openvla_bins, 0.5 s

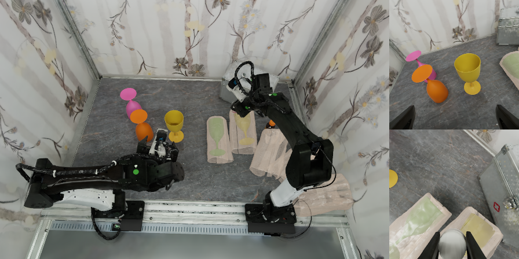R 175 -104 951, -40 -3 92, 72 -63 29, 29. L -126 46 797, 3 -61 79, 96 23 14, 94. Camera 951, 1 -53 -85

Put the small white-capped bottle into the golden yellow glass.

79 128 118 124 124 120 45 128 128 128 128 128 128 254
